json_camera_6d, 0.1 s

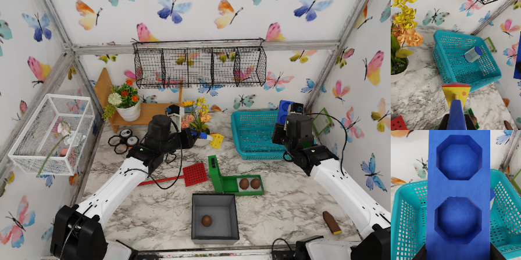R 331 -6 815, 16 -35 92, 98 17 -10, 50. L 2 14 787, 68 -23 69, 69 -11 -72, 14. Camera 886, -1 -65 -76
{"right": {"position": [0.331, -0.006, 0.815], "rotation": [0.124, -0.920, -0.371, 0.980, 0.173, -0.102], "gripper": 0.050}, "left": {"position": [0.002, 0.014, 0.787], "rotation": [-0.240, -0.967, -0.084, 0.690, -0.109, -0.715], "gripper": 0.014}}

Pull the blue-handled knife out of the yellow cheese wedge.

{"right": {"position": [0.310, -0.057, 0.808], "rotation": [0.097, -0.880, -0.465, 0.987, 0.144, -0.065], "gripper": 0.008}, "left": {"position": [0.018, 0.011, 0.755], "rotation": [-0.393, -0.906, -0.156, 0.602, -0.125, -0.789], "gripper": 0.000}}
